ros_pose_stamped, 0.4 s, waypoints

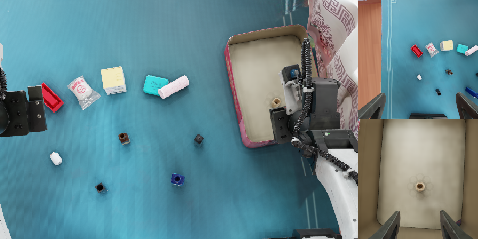R 292 -222 72, 46 9 -88, 18 -98 0, 54. L 277 280 315, 45 1 -89, 2 -100 0, 94. Camera 60 19 1058, 23 -1 -97, -6 -100 0
right_pose: {position: {x: 0.2924, y: -0.2224, z: 0.0718}, orientation: {x: -0.966, y: -0.086, z: -0.241, w: 0.024}}
right_gripper: {position: 0.0535}
left_pose: {position: {x: 0.2769, y: 0.2802, z: 0.3147}, orientation: {x: -0.972, y: -0.012, z: -0.233, w: 0.000}}
left_gripper: {position: 0.0940}

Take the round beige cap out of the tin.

right_pose: {position: {x: 0.3032, y: -0.2193, z: 0.0676}, orientation: {x: -0.961, y: -0.087, z: -0.260, w: 0.024}}
right_gripper: {position: 0.0525}
